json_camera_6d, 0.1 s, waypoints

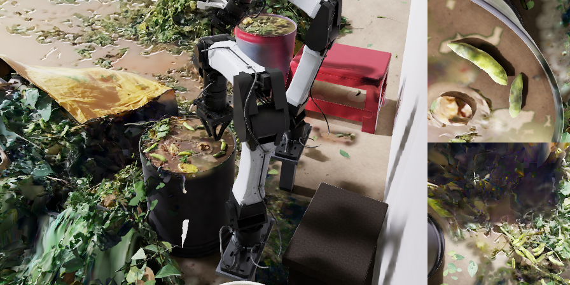R 19 -332 1356, -44 60 67, 38 -56 74, 95. L 2 -21 1142, -2 79 61, 59 50 -64, 22. Camera 1048, 0 -80 -60
{"right": {"position": [0.019, -0.332, 1.356], "rotation": [-0.818, -0.575, -0.018, 0.375, -0.556, 0.742], "gripper": 0.095}, "left": {"position": [0.002, -0.021, 1.142], "rotation": [0.809, -0.345, 0.476, 0.588, 0.500, -0.636], "gripper": 0.022}}

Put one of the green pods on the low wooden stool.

{"right": {"position": [0.019, -0.332, 1.356], "rotation": [-0.818, -0.575, -0.018, 0.375, -0.556, 0.742], "gripper": 0.095}, "left": {"position": [0.006, -0.015, 1.143], "rotation": [0.821, -0.332, 0.464, 0.570, 0.483, -0.664], "gripper": 0.021}}
